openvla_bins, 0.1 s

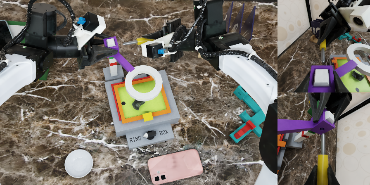R 23 -142 790, -85 -9 51, -13 -92 -38, 17. L -74 -124 773, 91 -9 40, 24 90 -36, 34. Camera 850, 4 -40 -92

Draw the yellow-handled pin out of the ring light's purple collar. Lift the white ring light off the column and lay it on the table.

128 128 128 128 128 128 36 128 128 128 128 128 128 84
